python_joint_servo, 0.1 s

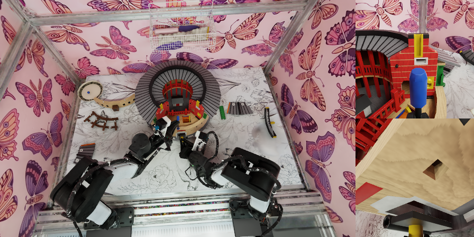R joints 53 112 27 64 27 58, 304 -26 53, 86 38 -35, 3 -71 -71, 11. L joints -37 101 33 67 14 1, 340 0 185, 64 -77 -1, -77 -64 0, 4. Camera 25 7 869, 44 -2 -90, -6 -100 -1
right.servo_j([0.930, 1.953, 0.468, 1.110, 0.470, 1.016])
right.gripper.move(0.011)
left.servo_j([-0.643, 1.766, 0.579, 1.172, 0.249, 0.024])
left.gripper.move(0.004)

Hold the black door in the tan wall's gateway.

right.servo_j([0.929, 1.978, 0.473, 1.139, 0.469, 1.006])
right.gripper.move(0.000)
left.gripper.move(0.000)
